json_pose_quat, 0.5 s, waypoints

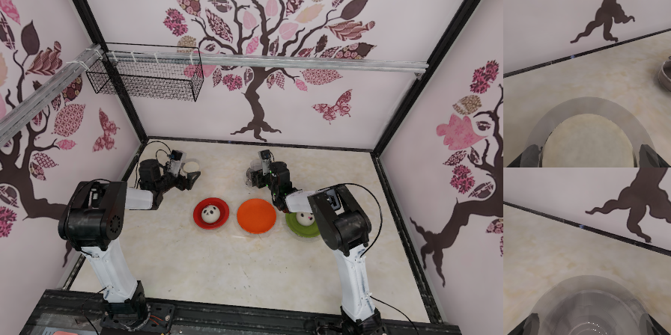R 531 -19 85, 83 45 -32, 48 -88 0, 80. L 487 256 100, 82 -47 -33, -49 -87 1, 78. Camera -83 -21 805, 65 4 -76, 7 -100 1
{"right": {"position": [0.531, -0.019, 0.085], "rotation": [0.142, -0.788, -0.201, -0.564], "gripper": 0.080}, "left": {"position": [0.487, 0.256, 0.100], "rotation": [0.153, 0.788, -0.205, 0.559], "gripper": 0.078}}

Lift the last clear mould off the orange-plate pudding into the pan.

{"right": {"position": [0.531, -0.020, 0.085], "rotation": [0.140, -0.789, -0.199, -0.564], "gripper": 0.094}, "left": {"position": [0.487, 0.258, 0.098], "rotation": [0.152, 0.789, -0.204, 0.559], "gripper": 0.068}}
